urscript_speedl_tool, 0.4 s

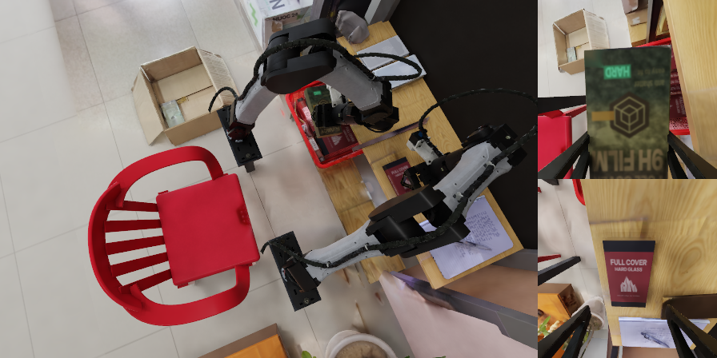R 432 701 152, -4 100 -1, 93 4 38, 93. L 182 739 367, -28 86 42, 95 20 23, 81. Camera 1232, 0 98 20, 100 0 0

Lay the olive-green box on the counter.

speedl(in_tool([0.000, 0.000, 0.000, 0.00, 0.00, 0.00]), a=5) # right
rq_move(0) # right
speedl(in_tool([0.063, 0.081, -0.048, -0.08, -0.12, -0.18]), a=5) # left
rq_move(42) # left
